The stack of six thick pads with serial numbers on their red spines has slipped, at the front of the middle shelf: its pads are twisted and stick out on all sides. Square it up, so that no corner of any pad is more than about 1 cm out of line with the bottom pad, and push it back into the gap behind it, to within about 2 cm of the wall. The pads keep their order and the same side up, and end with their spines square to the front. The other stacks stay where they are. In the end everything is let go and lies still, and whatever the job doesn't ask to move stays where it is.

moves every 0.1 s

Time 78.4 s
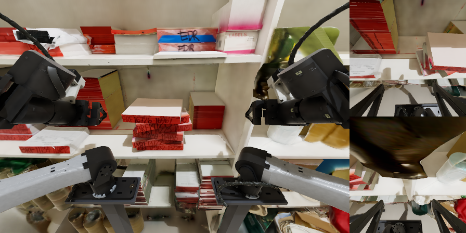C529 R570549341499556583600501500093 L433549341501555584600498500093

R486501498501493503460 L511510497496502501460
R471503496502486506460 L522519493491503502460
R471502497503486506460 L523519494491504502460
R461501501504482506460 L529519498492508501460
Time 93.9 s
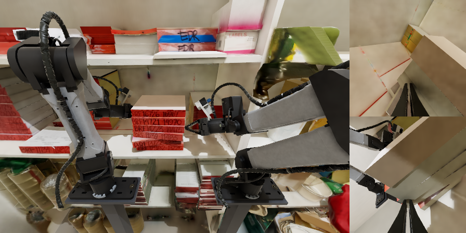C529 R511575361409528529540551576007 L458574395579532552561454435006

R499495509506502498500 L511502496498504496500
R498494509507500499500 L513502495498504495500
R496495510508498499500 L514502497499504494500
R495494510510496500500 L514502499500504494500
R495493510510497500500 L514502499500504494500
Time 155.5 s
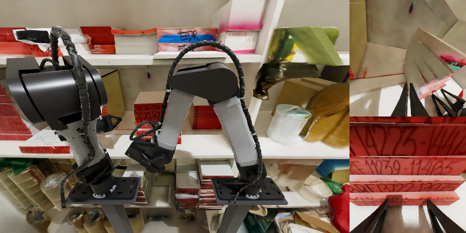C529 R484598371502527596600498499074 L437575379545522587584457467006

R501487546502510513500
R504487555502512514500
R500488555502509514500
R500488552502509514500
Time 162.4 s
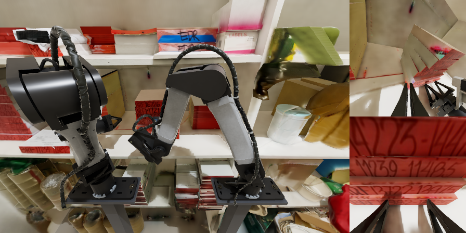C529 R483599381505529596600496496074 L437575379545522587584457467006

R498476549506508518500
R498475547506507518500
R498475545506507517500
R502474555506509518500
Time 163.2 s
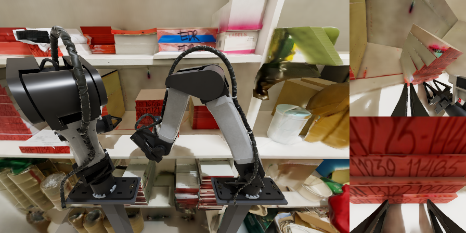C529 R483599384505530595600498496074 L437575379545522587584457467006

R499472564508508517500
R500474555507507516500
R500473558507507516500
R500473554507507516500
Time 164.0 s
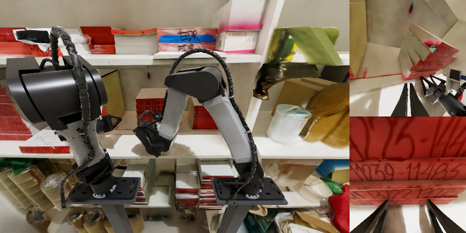C529 R482599390505529596600499495074 L437575379545522587584457467006

R503475563507506515500
R503475558507506515500
R507473568507508516500
R503474565507506516500
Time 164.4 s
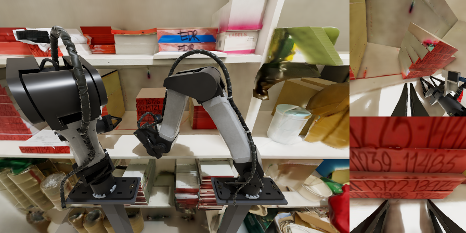C529 R483601389505530595600495496074 L437575379545522587584457467006

R500500500500500500500
R500500500
R504505476499498496500
R506504480499499496500
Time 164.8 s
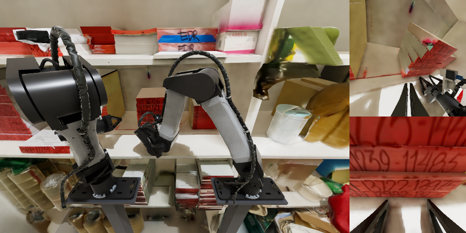C529 R484602391507531595600495495074 L437575379545522587584457467006

R500497491
R500496499
R500496501
R500496501
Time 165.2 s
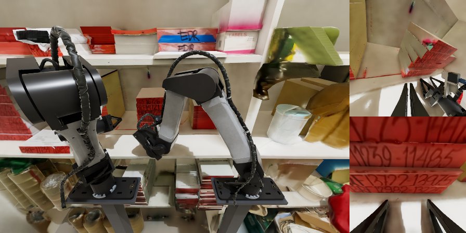C529 R484602388507530595600495494074 L437575379545522587584457467006

R500496501
R499496501
R499497501
R498497501
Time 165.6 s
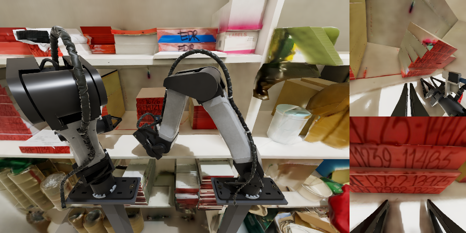C529 R484601388507531595600494495074 L437575379545522587584457467006

R498498501
R498499501
hold
hold
R490495500499498503500
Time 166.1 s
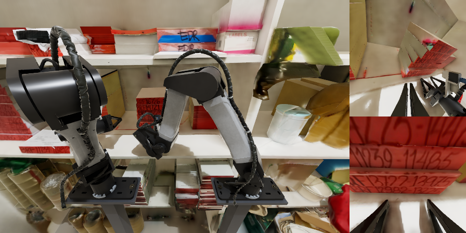C529 R484601388506531595600494495074 L437575379545522587584457467006

R481491501499498505500
R483491504499498504500
R486492506499499504500
R495490509501502505500
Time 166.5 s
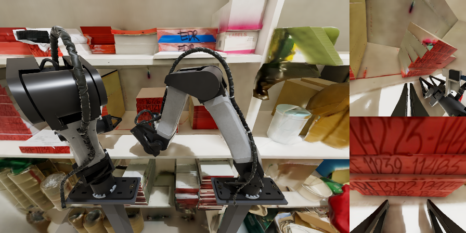C529 R480599389504532595600498497074 L437575379545522587584457467006

R500485515503505507500
R501481518505507509500
R504478521507508510500
R506478522508509510500
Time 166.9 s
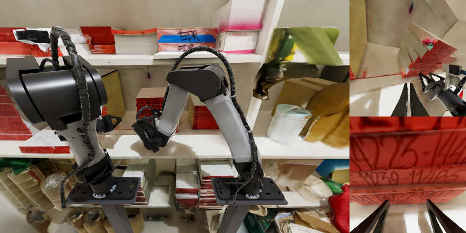C529 R481596393506530595600502494074 L437575379545522587584457467006

R507477522508510510500
R507478525508509510500
R506478528508509510500
R506478531508508511500
R506478532508508512500
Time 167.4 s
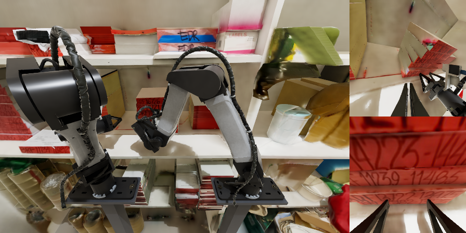C529 R481596393506530595600500494074 L437575379545522587584457467006

R505478534509508512500
R505478536509508514500
R504478537509507515500
R505478539510507516500
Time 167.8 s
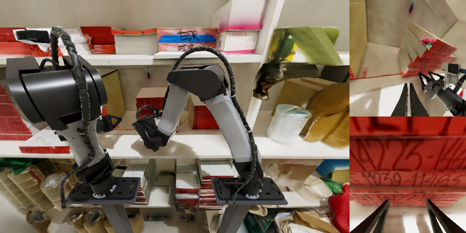C529 R480596394504530595600498496074 L437575379545522587584457467006

R506479539510508516500
R506479540510507516500
R506479542510507515500
R509478547510508516500
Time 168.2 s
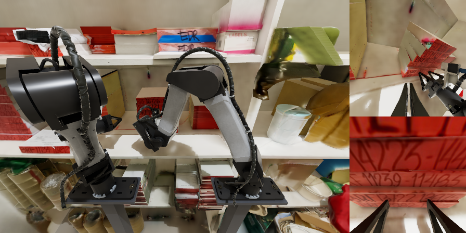C529 R480596394504528596600499496074 L437575379545522587584457467006

R506479547511506515500
R509479551510507515500
R506480551511506515500
R509476564512508517500
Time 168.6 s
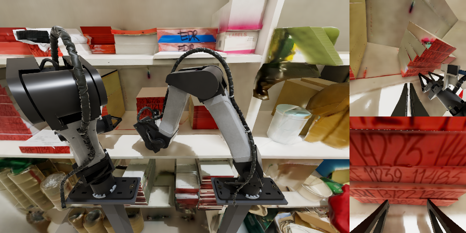C529 R480596395503528596600498498074 L437575379545522587584457467006

R507476564513507517500
R511480561512507515500
R507479559512506515500
R511479564511507515500
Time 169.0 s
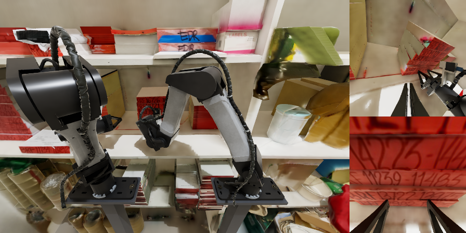C529 R481596397502528596600498499074 L437575379545522587584457467006

R507478563512507516500
R500500500500500500500
R500500500
R503501496
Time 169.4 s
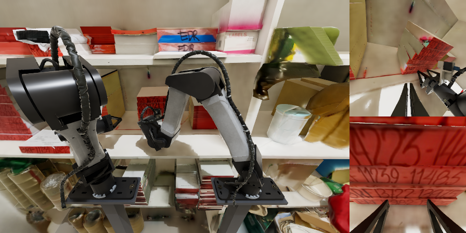C529 R481597398502528596600496499074 L437575379545522587584457467006

R500497498
R500498497
R501500498
R500501498
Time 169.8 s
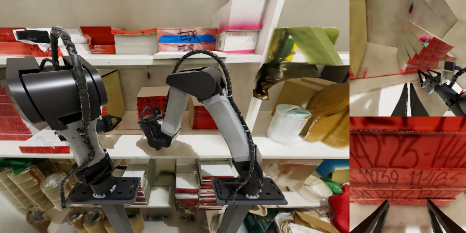C529 R481596398502528596600497499074 L437575379545522587584457467006

hold
hold
R498504497499501502500
R497507496
R496509495498500502500
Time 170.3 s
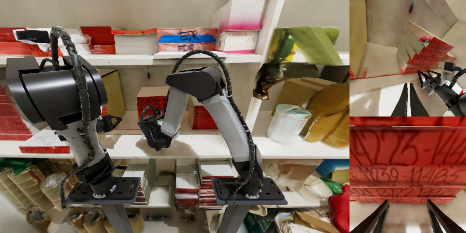C529 R481597397501528596600498499074 L437575379545522587584457467006

R495510496498500502500
R497510498
R496509502
R495509505
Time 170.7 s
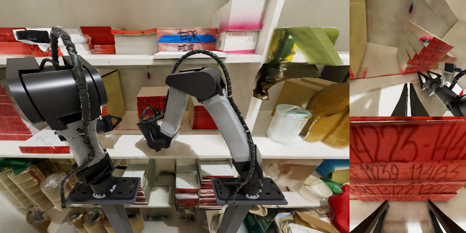C529 R481598396501529596600501499074 L437575379545522587584457467006

R495509507
R496510506
R498512504498499498500
R498513502498499498500
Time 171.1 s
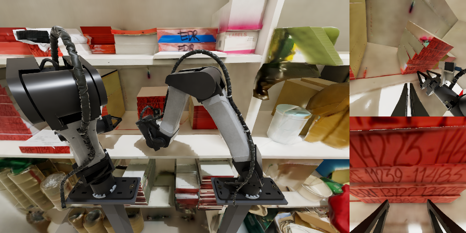C529 R479597397500529596600502499074 L437575379545522587584457467006

R499513502498499498500
R499513502498499497500
R499513502498500497500
R499511502
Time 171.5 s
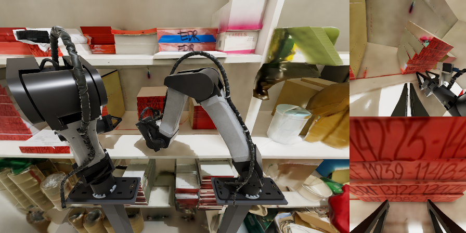C529 R479599397500530595600500500074 L437575379545522587584457467006

R500506502
R500502501
hold
hold
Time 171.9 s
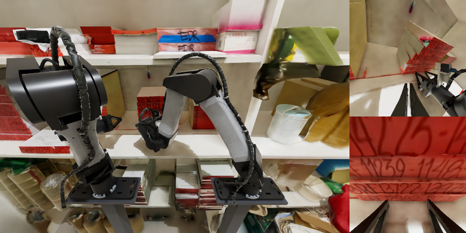C529 R479600397500530595600500500074 L437575379545522587584457467006

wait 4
R501500501
R500500504
R502494509502502503500
R504489513503503505500
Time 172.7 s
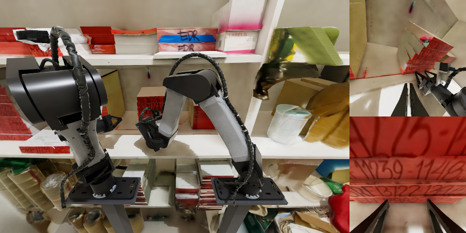C529 R479600398501530595600500499074 L437575379545522587584457467006

R506484515505505507500
R508479520506506508500
R510474525508508510500
R513469530510510512500
R512470532510509512500
R512470533510509512500
R512470534510509511500
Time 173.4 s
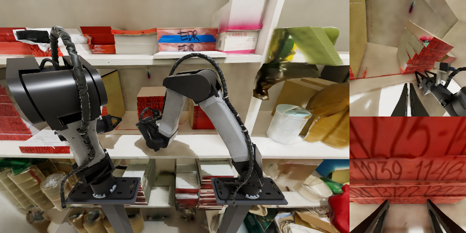C529 R479600398502530595600500498074 L437575379545522587584457467006

R511470534510508511500
R510470534511508511500
R510470535511507511500
R510470535511507511500
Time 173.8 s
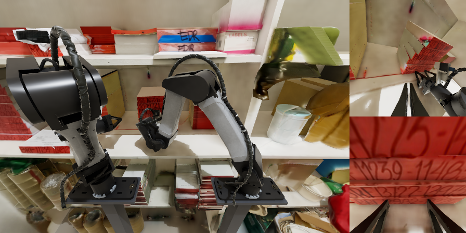C529 R479600399502528596600500498074 L437575379545522587584457467006

R509470537510506511500
R509469536510506511500
R511468542510506512500
R509469544510506512500
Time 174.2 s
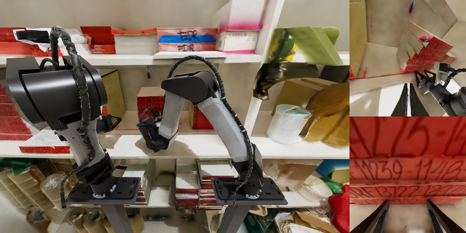C529 R479600399502527596600500498074 L437575379545522587584457467006

R509469545509505511500
R509468546509506512500
R510468547509506512500
R513467552509507512500
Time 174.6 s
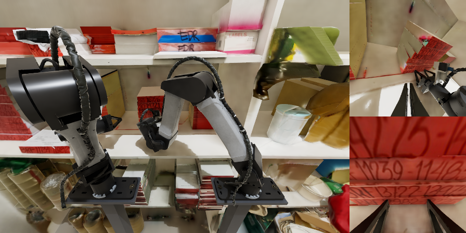C529 R479600400502526597600499498074 L437575379545522587584457467006

R510468553509505512500
R510468554509505512500
R514467563509506513500
R511467562509505512500
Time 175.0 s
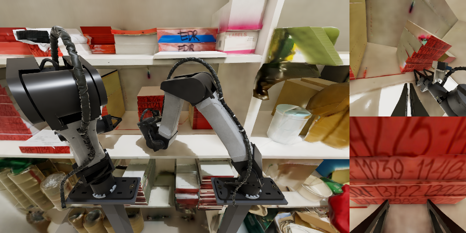C529 R479601402502526596600499498074 L437575379545522587584457467006

R516465565509507513500
R511465563509505513500
R517463569509506514500
R513463564510505514500
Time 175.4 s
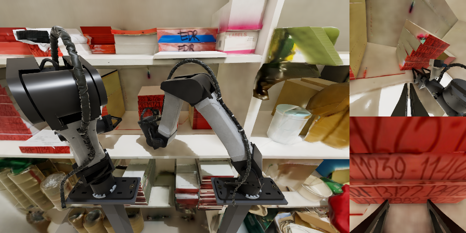C529 R478601405502527596600498498074 L437575379545522587584457467006

R517462556510506513500
R513463555510505513500
R513463552510506513500
R518462560511507514500
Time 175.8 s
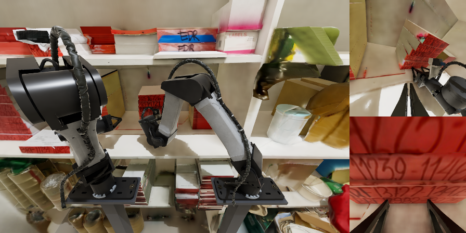C529 R478601407502527596600498499074 L437575379545522587584457467006

R514463559511506514500
R514463557511506513500
R515463554510506513500
R516464551510506513500
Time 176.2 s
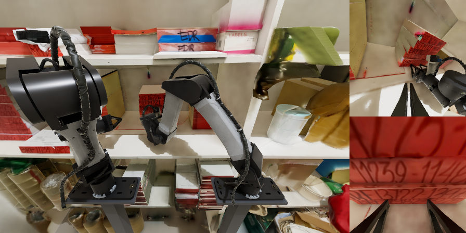C529 R478601411501527596600499499074 L437575379545522587584457467006

R516464549510506512500
R516464550510506512500
R517464555510506513500
R517464554510506512500
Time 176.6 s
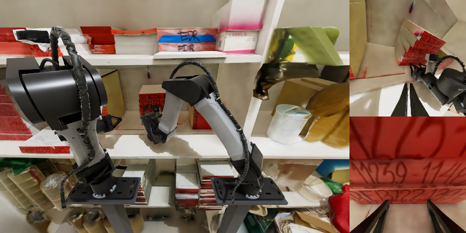C529 R477601413501527596600499499074 L437575379545522587584457467006

R521463557510507513500
R518463556511506512500
R522462556511507513500
R518463555510506512500
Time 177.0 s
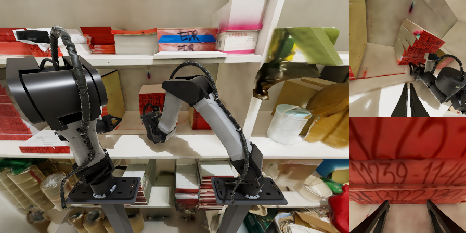C529 R477601414501526596600499499074 L437575379545522587584457467006

R518463551510506512500
R524461559511507513500
R519462557511506513500
R519462555511506513500
